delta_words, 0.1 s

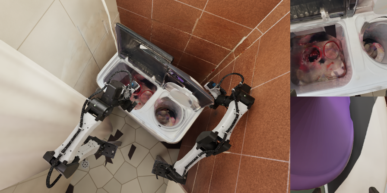R 360 840 242, -48 79 39, 73 10 68, 51. L -70 754 224, 48 77 41, 65 0 -76, 94. Camera 1392, 0 96 28, 100 0 0

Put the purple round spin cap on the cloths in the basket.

R left 13 away 8 tipaway 5 ccw 5 tipleft 3 close 1 L right 0 open 1
